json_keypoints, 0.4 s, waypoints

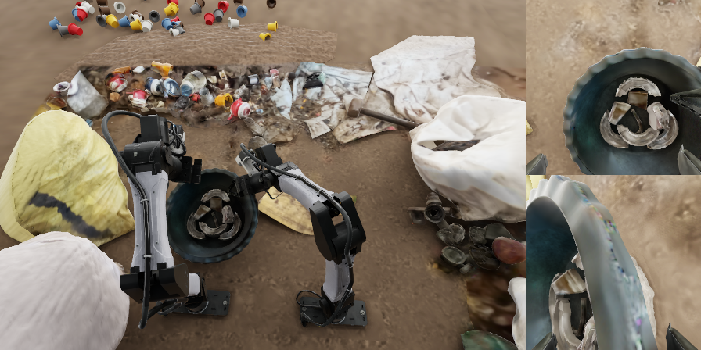R 344 114 127, 9 73 -67, 58 -59 -56, 74. L 280 253 306, 47 0 -88, 1 -100 1, 92. Camera -164 -3 964, 56 3 -82, 7 -100 0
{"right": {"points": [332.7, 26.4, 207.6, 316.5, 142.0, 153.2, 371.0, 86.9, 100.5]}, "left": {"points": [222.8, 253.5, 411.4, 280.3, 197.4, 306.0, 279.2, 309.2, 305.4]}}

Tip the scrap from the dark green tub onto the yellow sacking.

{"right": {"points": [334.6, 25.7, 208.7, 333.2, 128.3, 141.0, 363.9, 95.9, 112.1]}, "left": {"points": [222.9, 253.5, 411.4, 280.3, 197.4, 306.1, 279.3, 309.2, 305.4]}}
